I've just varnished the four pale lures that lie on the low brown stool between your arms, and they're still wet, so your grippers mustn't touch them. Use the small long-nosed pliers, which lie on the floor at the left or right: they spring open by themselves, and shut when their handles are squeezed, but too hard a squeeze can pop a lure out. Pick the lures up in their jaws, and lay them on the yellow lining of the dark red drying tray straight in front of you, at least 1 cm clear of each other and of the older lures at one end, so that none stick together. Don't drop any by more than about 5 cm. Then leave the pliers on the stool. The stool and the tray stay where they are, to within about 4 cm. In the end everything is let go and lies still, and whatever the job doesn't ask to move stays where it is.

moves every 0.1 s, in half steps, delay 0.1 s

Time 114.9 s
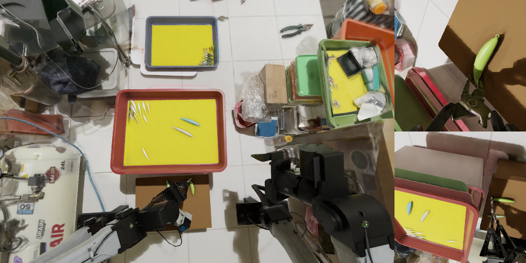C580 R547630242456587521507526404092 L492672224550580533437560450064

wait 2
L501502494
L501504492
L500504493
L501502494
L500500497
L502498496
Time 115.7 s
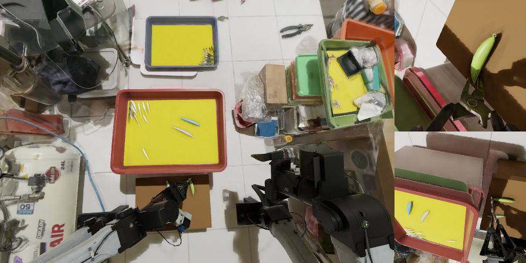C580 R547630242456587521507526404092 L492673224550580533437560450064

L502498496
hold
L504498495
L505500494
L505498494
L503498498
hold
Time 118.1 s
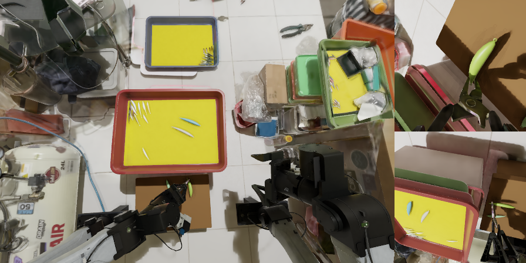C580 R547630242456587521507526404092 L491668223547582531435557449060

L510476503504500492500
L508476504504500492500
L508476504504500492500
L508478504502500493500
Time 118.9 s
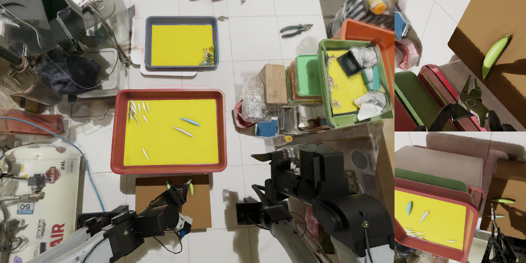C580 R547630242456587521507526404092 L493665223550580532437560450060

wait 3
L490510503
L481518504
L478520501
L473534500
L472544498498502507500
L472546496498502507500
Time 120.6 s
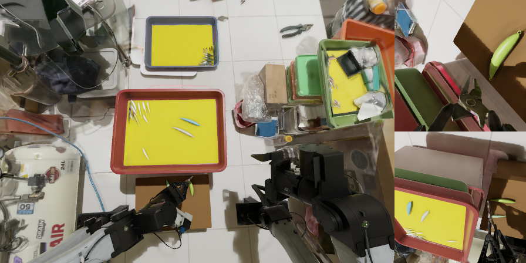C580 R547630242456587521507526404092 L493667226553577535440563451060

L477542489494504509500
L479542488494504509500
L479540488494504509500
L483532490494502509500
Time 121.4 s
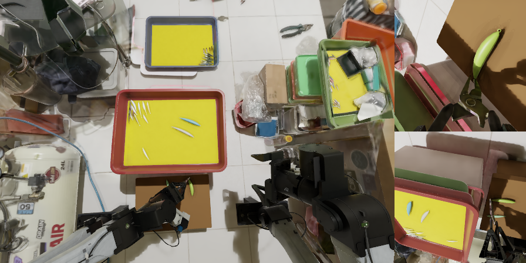C580 R547630242456587521507526404092 L490671224551580532437560450060

hold
hold
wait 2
L500500500500500500505
L500500500500500500505
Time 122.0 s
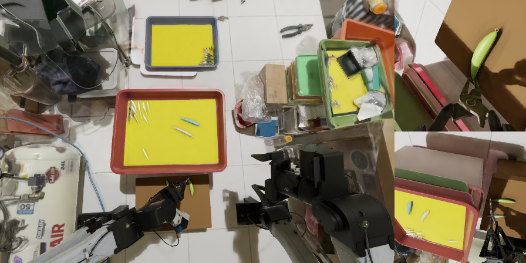C580 R547630242456587521507526404092 L490672224550580532437559450061

hold
hold
hold
hold
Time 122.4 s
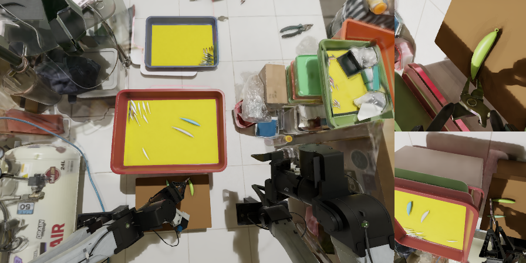C580 R547630242456587521507526404092 L490672224550580532437559450063

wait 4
L505500496
L507500492
L510500490
L513498491
L511498492
L510494497
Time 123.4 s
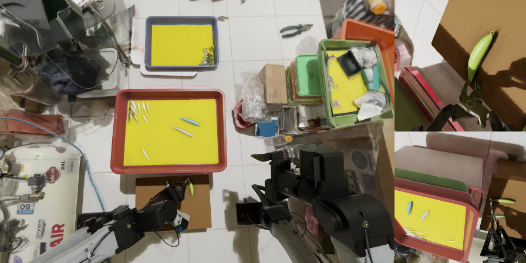C580 R547630242456587521507526404092 L490673223549581531436558450064

L508492501
L508492501
L508492501
L508492501
L508492501
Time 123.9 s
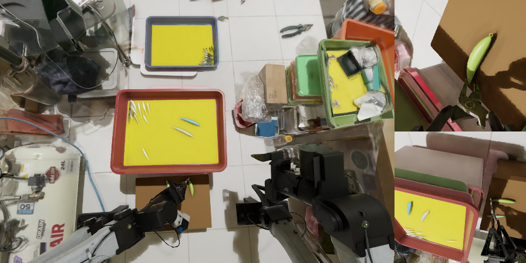C580 R547630242456587521507526404092 L490673223549581531436558450064

L508492501
L508492501
L507492502
L507492502
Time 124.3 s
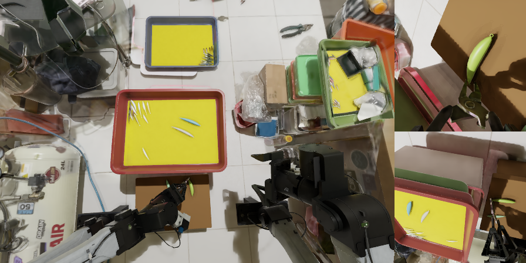C580 R547630242456587521507526404092 L490673223549581532436558450064

L507492502
L507494502
L504496502
hold
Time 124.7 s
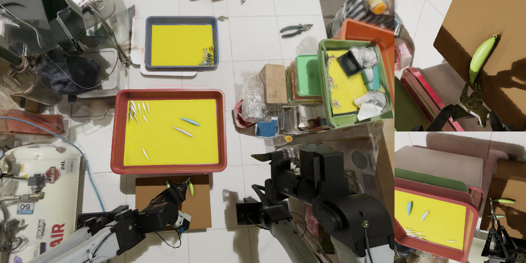C580 R547630242456588521507526404092 L491673223549581532437559450064

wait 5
L500496500
L500494500
L502494496
L502498493
L502500489
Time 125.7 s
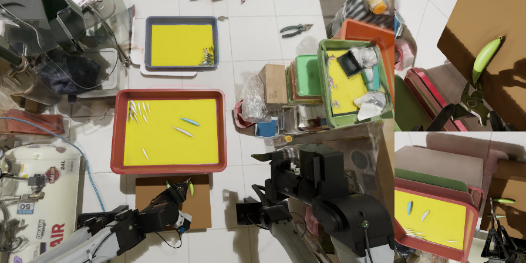C580 R547630242456588521507526404092 L492672223550580533437560450064

L502500489
L500500493
L498502497
L495504496
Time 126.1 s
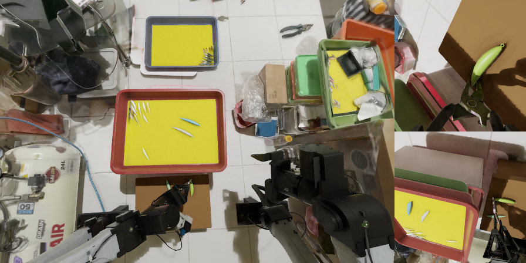C580 R547630242456588521507526404092 L493671222551580532437560450064

L495504496
L495504496
L496502498
hold
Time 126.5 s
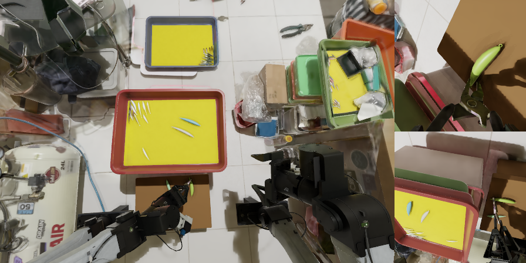C580 R547630242456588521507526404092 L492672221550580532437559450064

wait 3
L501502502
L505502504
L505502504
L505502504
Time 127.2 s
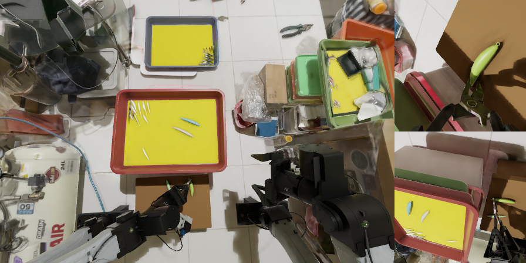C580 R547630242456588521507526404092 L492672221550581532437559450064

L505500504
L504500505
L504500505
L502500503
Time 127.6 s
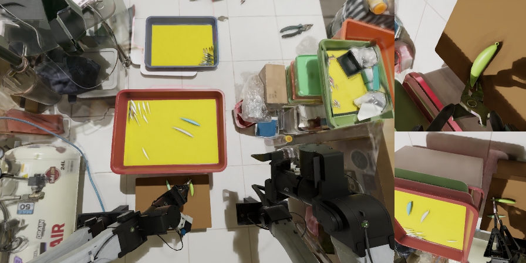C580 R547630242456588521507526404092 L493672221550581532437559450064

hold
hold
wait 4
L500500500500500500495
L500500500500500500495
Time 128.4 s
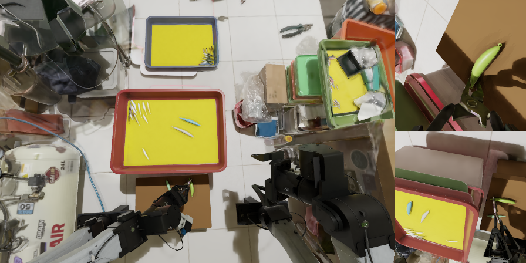C580 R547630242456588521507526404092 L493672222550580532437559450063

hold
hold
hold
L500500500500500500507
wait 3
L500494500
L500486500
L500478500
L499472498
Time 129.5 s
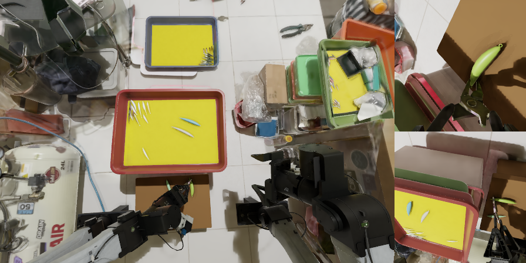C580 R547630242456588521507526404092 L493672222549581532436558450062

L500474500
L501478502
L500486500
L499490498
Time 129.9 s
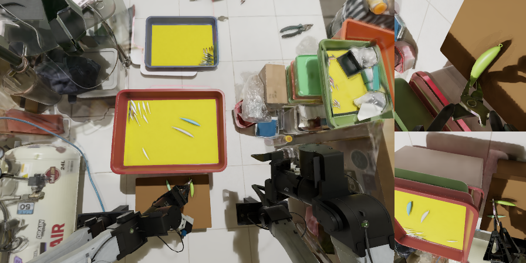C580 R547630242456588521507526404092 L493670222549581532436559450062

L497490500
L497490500
L500490500
L500494500
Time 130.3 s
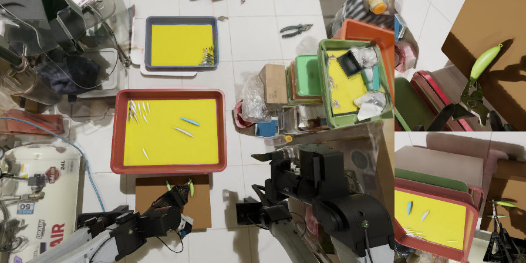C580 R547630242456588521507526404092 L493669222550580532437559450062

hold
hold
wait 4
L490470497
L482440496
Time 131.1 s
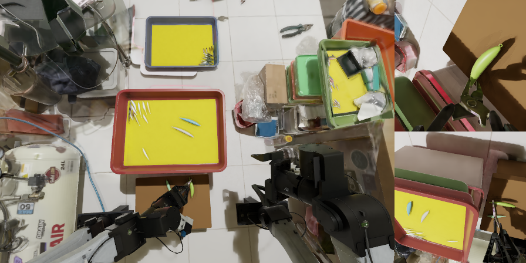C580 R547630242456588521507526404092 L492668221548582532436558450062

L480402500501498494500
L482384503501496492500
L479382508498492494500
L477384512496488495500
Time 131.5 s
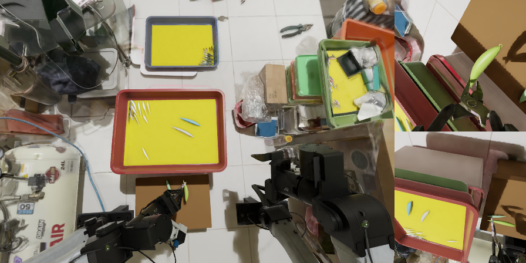C580 R547630242456588521507526404092 L486650220548582532436558449062

L477386517495484496500
L477388519495482496500
L477390527492476496500
L478392534490472497500
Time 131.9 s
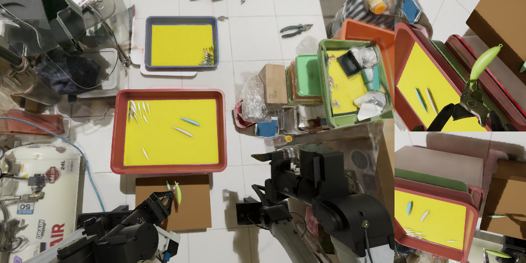C580 R547630242456588521507526404092 L481629223545583535440556443062

L481402546487466499500
L483414555484460502500
L489434563481456501500
L495448568481456501500
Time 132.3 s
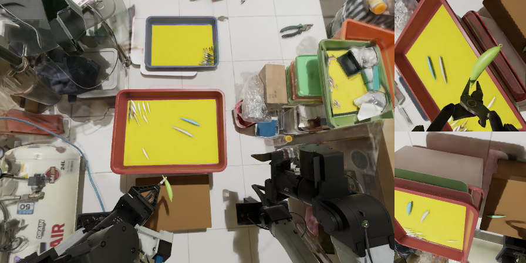C580 R547630242456588521507526404092 L475611231536585539452552430062

L502474573480454503500
L506494575480454503500
L510522577478456501500
L512540581480456503500
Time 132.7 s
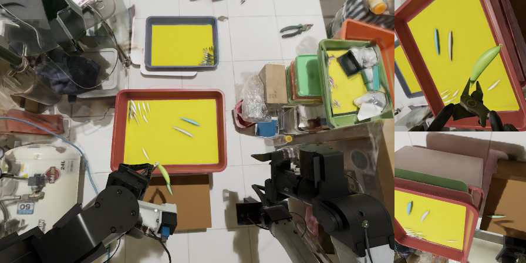C580 R547630242456588521507526404092 L474606244525588540469546417062

L511542559482466503500
L513556552484472502500
L513564552486474501500
L516570555488474501500
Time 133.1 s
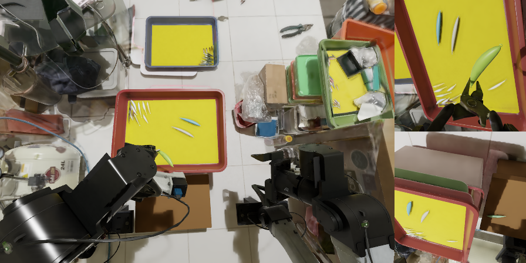C580 R547630242456588521507526404092 L476610254519590539483542411062

L517592550485478503500
L516606545485482506500
L511610539483484507500
L511610532483488507500
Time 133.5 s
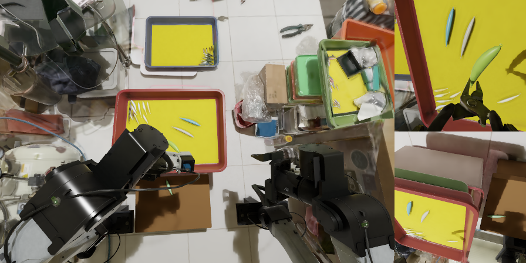C580 R547630242456588521507526404092 L479618261517591539490541409062

L509604526486490508500
L507596520488492507500
L503588515488492507500
L498572507488494507500
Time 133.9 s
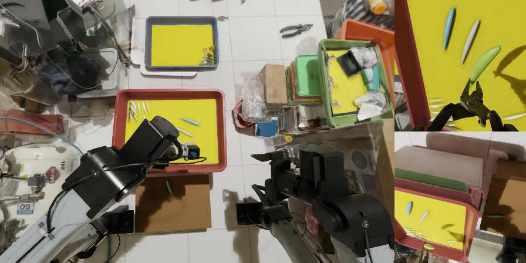C580 R547630242456588521507526404092 L481629267515591538493539408062

L497568502488494507500
L497566502489496505500
L497568502489496505500
L496568501488496507500
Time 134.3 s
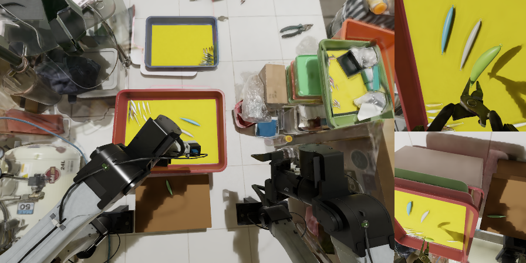C580 R547630242456588521507526404092 L482633268515591538494539408062

L496564501488496507500
L496562498488496507500
L495564496489496505500
L495564496489496505500
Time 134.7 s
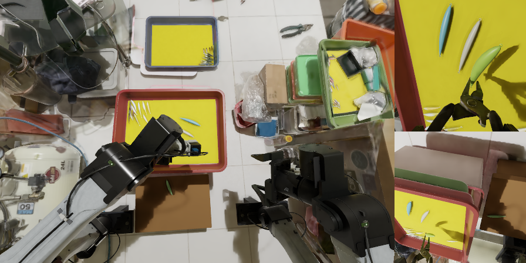C580 R547630242456588521507526404092 L482635268515591538494539408062

L494558495489496505500
L494548495489496505500
L494546495489496505500
L494546495489496505500
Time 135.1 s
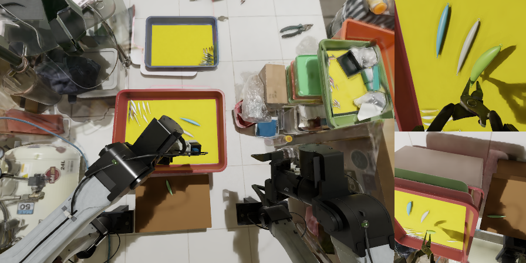C580 R547630242456588521507526404092 L482637268514592538494539408062

L494544495489496505500
L494544495489496505500
L494538495491496504500
L496524498494498502500
L499510498
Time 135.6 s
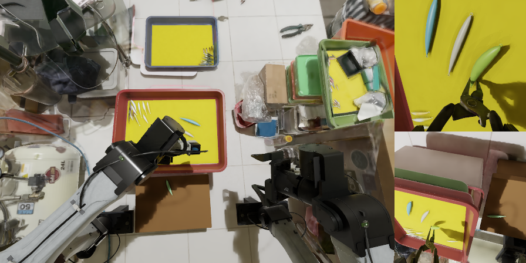C580 R547630242456588521507526404092 L481642268511593534494535406062

hold
hold
hold
hold
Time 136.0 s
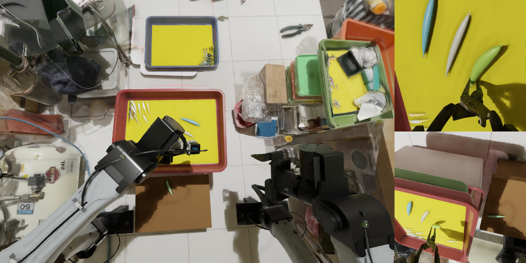C580 R547630242456588521507526404092 L481643268511594533495534406062

hold
L500498500500500500514
hold
L500498500500500500496
L500498500500500500490
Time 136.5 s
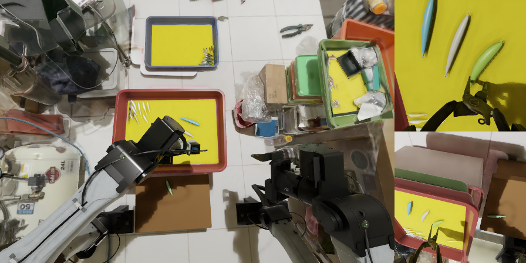C580 R547630242456588521507526404092 L481643267512594533495534406070

L500498500500500500494
hold
hold
hold
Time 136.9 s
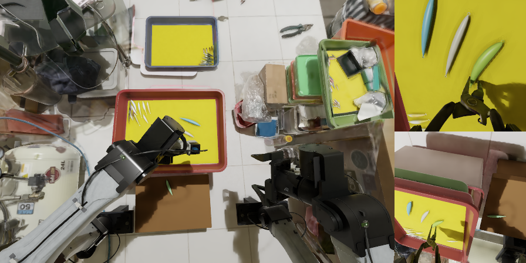C580 R547630242456588521507526404092 L481643267512594533495534406066

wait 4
L500498500500500500493
L500498500500500500493
hold
hold
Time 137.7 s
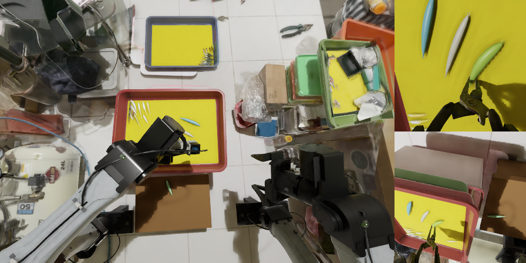C580 R547630242456588521507526404092 L481643267512594533495534406062

hold
L501498502500500500514
hold
L501498502502500499496
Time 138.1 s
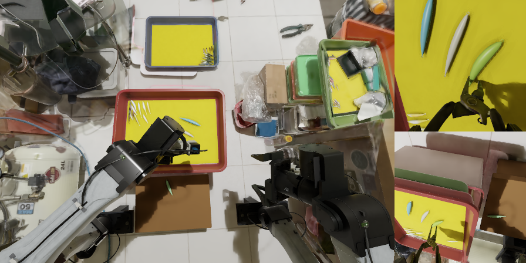C580 R547630242456588521507526404092 L481643267511594533495534406074

L502498503502500499489
L502498503502500499494
hold
hold
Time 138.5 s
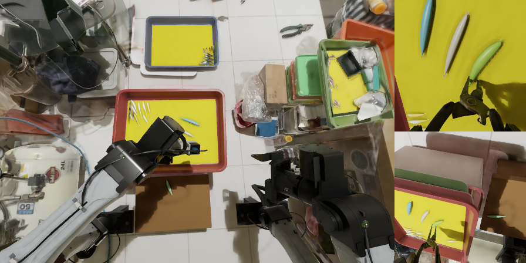C580 R547630242456588521507526404092 L481643267511594533495534406065

hold
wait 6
L500496500
L501494502
L501488502
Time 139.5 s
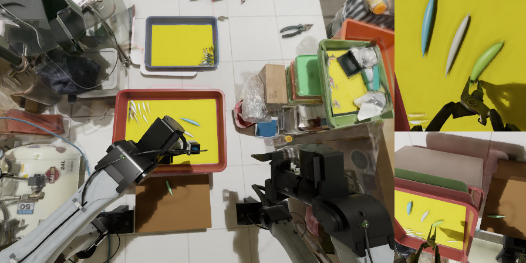C580 R547630242456588521507526404092 L481643268512594533495534406065

L500482503
L498486501
L497494500
hold
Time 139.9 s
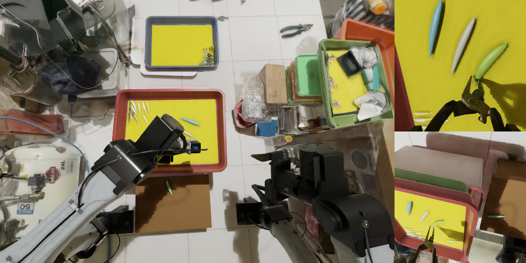C580 R547630242456588521507526404092 L482640268513593535495536407065

L498502497
L498502497
hold
hold
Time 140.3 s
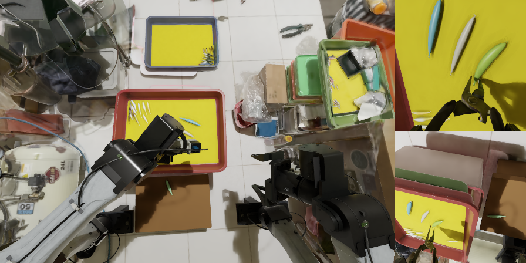C580 R547630242456588521507526404092 L481640268512593534495535406065

hold
hold
L499484498
L500466497
L509440481502504499500
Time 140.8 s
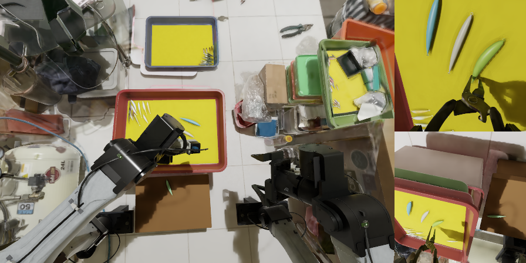C580 R547630242456588521507526404092 L481638267511594532495533406065

L516424464504506499500
L519432444508508497500
L522442429510510497500
L512452432510508497500
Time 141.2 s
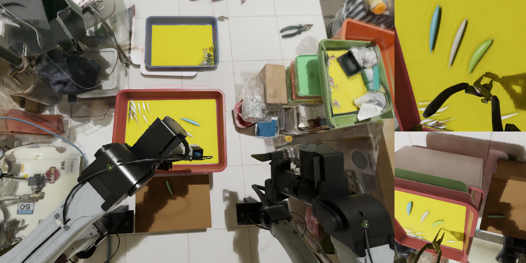C580 R547630242456588521507526404092 L483630262512594532491533406065

L502454429512508496500
L498462422513510498500
L494476425510510500500
L488494419508510501500
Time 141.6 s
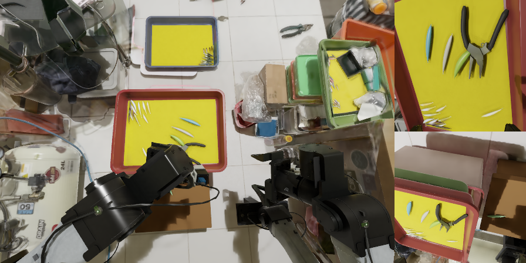C580 R547630242456588521507526404092 L487622249518592536484539409065

L484508417510510503500
L483512423510510503500
L483514426512510499500
L478522427513510498500
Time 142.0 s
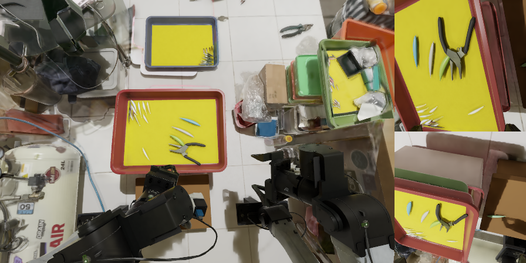C580 R547630242456588521507526404092 L486622236520590538476542412065

L478524432512510499500
L475532436510510497500
L474542437512512496500
L470546442510510497500
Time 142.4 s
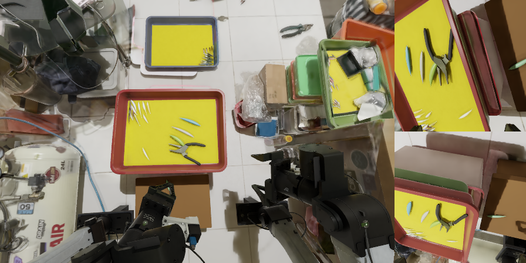C580 R547630242456588521507526404092 L484627224526588540469547417065

L469552448512510496500
L470560452512510496500
L469560458510510497500
L468566464510508497500
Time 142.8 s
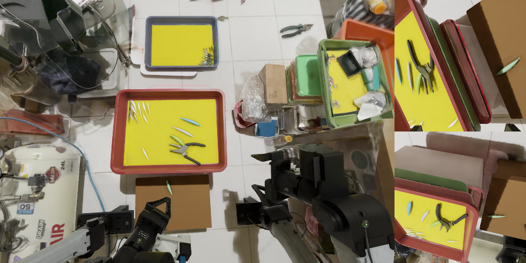C580 R547630242456588521507526404092 L481634215532585541463551422065

L468574466509508496500
L467572472509506498500
L468576476509506498500
L471580481508506497500
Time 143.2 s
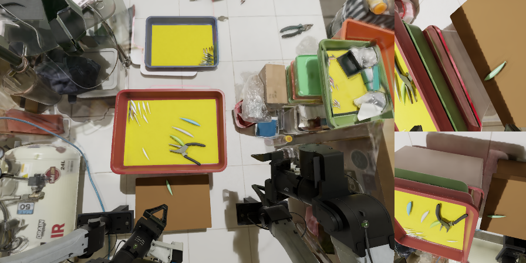C580 R547630242456588521507526404092 L478643209537583541460554426065

L469578485506504498500
L470572492507502500500
L474566495507500500500
L474560499
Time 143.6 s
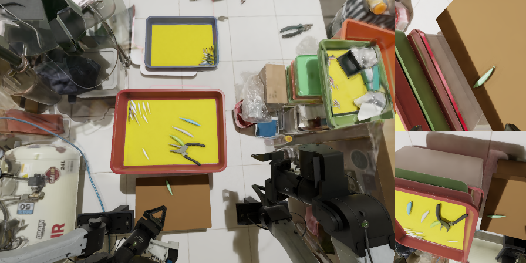C580 R547630242456588521507526404092 L476654206540582541459556429065

L476552501
L478544501504500499500
L481534501
L484532502
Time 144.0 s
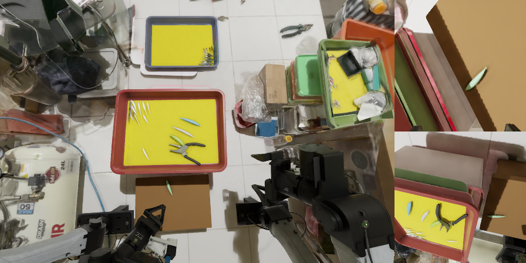C580 R547630242456588521507526404092 L474660206541581542459557429065

L487530502
L484534502
L484536502
L484538502
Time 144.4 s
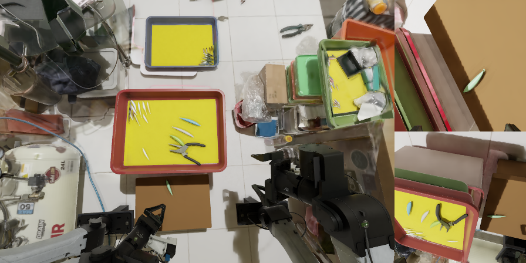C580 R547630242456588521507526404092 L474662206542581542460558429065

L484534502
L481530501504500505500
L484524502504500505500
L484522502
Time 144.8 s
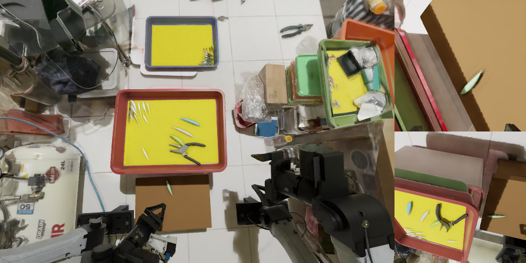C580 R547630242456588521507526404092 L474664206542581542459558429065

L484520502
L484520502
L488514501
L494506502
